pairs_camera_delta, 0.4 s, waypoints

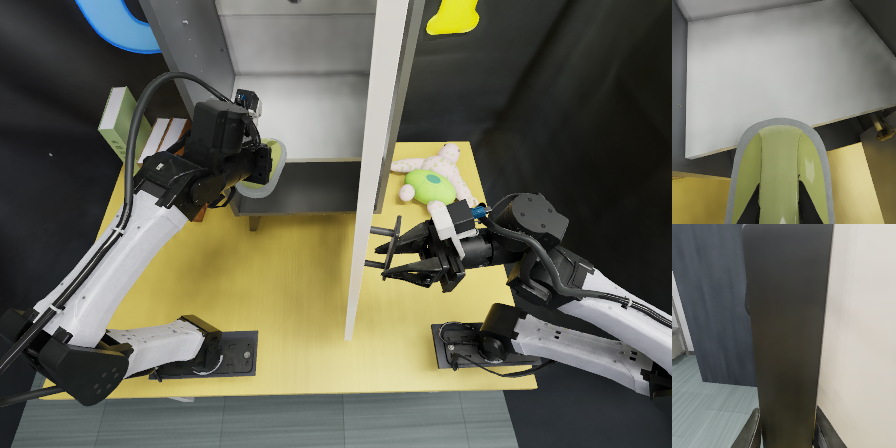R 73 52 515, -98 11 -14, -17 -85 51, 30. L -147 -136 695, 19 -35 92, 97 21 -12, 17. Camera 963, 0 -51 -86

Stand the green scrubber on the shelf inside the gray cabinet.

R: position x=+2 y=-3 z=-4 rotation rx=-0.5 ry=+0.0 rz=+1.0 grip=-30 | L: position x=+30 y=-110 z=+87 rotation rx=-1.2 ry=+0.8 rz=+3.3 grip=-17
